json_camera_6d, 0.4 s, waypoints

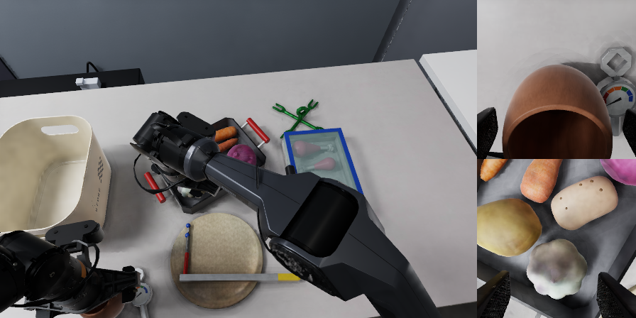R -107 41 654, 2 31 95, 86 49 -18, 67. L -237 238 536, -1 54 84, 98 -17 12, 99. Camera 639, 0 -53 -85
{"right": {"position": [-0.107, 0.041, 0.654], "rotation": [0.516, -0.818, 0.253, 0.856, 0.486, -0.176], "gripper": 0.067}, "left": {"position": [-0.237, 0.238, 0.536], "rotation": [-0.211, -0.822, 0.529, 0.977, -0.171, 0.125], "gripper": 0.099}}

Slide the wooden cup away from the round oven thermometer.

{"right": {"position": [-0.110, 0.036, 0.647], "rotation": [0.516, -0.816, 0.261, 0.857, 0.490, -0.160], "gripper": 0.066}, "left": {"position": [-0.238, 0.240, 0.539], "rotation": [-0.204, -0.824, 0.528, 0.979, -0.164, 0.121], "gripper": 0.093}}
